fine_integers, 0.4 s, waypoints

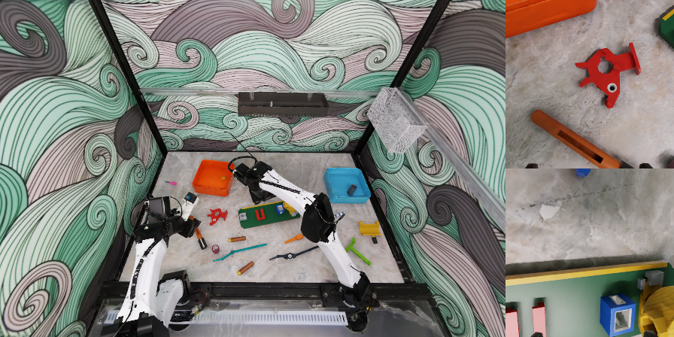R 364 -9 106, 30 -28 -91, 23 -91 35, 61. L 234 290 141, 58 -25 -78, -45 -89 -4, 62. Camera -135 54 887, 65 0 -76, 1 -100 1
36403,-933,10639,27612,3977,3792,6126,23402,29010,14065,27738,-6787,9968,6152

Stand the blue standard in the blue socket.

37171,1296,9677,26030,-744,7164,6058,22835,28637,13760,27513,-6903,9796,6056
